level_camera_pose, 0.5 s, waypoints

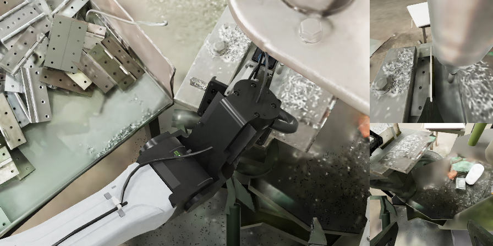R 216 602 92, 10 56 82, 99 -2 -12, 92. L 102 608 311, 37 46 80, 89 7 -45, 2. Camera 1297, 0 93 37, 100 0 0
R554651273510556582599498488092 L526652328537546580589507455002

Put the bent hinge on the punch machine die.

R554651273510556582599499488092 L526652328537546580589507455020
